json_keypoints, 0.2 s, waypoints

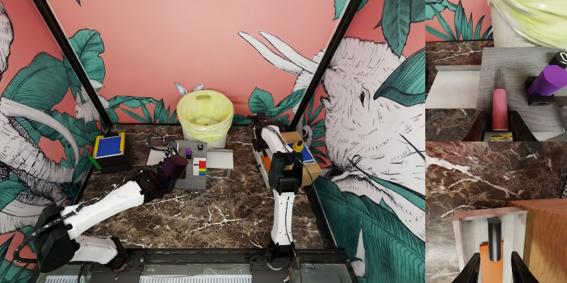R 501 -334 91, 24 -31 -92, 15 -93 35, 36. L 329 94 223, 85 -3 -52, -5 -100 -2, 29. Camera -122 -35 904, 63 -3 -77, -1 -100 3
{"right": {"points": [472.3, -297.6, 201.5, 496.8, -308.4, 81.2, 505.3, -360.3, 100.7]}, "left": {"points": [226.5, 97.2, 285.1, 327.9, 69.1, 222.3, 330.3, 118.3, 223.4]}}

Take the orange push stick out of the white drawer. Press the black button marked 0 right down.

{"right": {"points": [480.3, -306.5, 169.3, 502.5, -317.0, 48.6, 511.4, -369.1, 67.8]}, "left": {"points": [209.1, 96.3, 308.5, 309.5, 70.3, 243.4, 311.7, 119.0, 245.6]}}
